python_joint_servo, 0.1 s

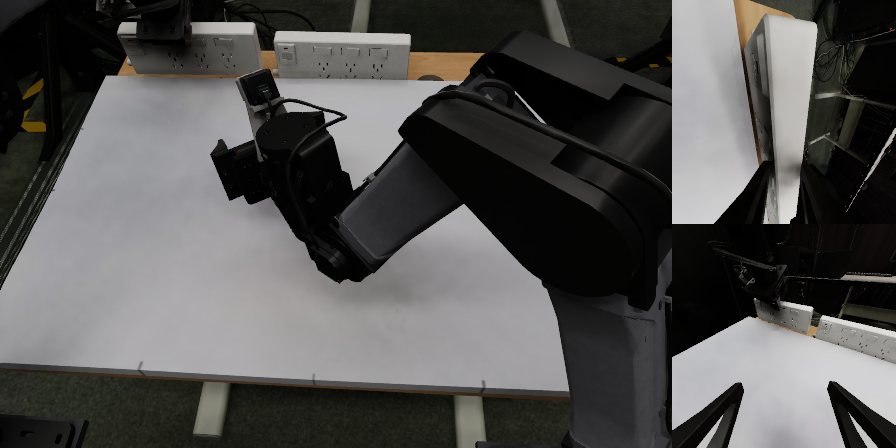R joints 50 116 51 52 20 3, 372 53 100, 85 48 -22, 50 -87 1, 91. L joints -11 143 134 -49 -6 -101, 602 208 90, 53 0 -85, 85 0 53, 32. Camera -76 -89 552, 57 6 -82, 6 -100 -4
right.servo_j([0.881, 2.021, 0.882, 0.916, 0.344, 0.059])
right.gripper.move(0.091)
left.servo_j([-0.195, 2.492, 2.341, -0.860, -0.103, -1.757])
left.gripper.move(0.032)

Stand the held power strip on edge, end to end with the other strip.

right.gripper.move(0.092)
left.servo_j([-0.201, 2.527, 2.339, -0.847, -0.099, -1.763])
left.gripper.move(0.000)
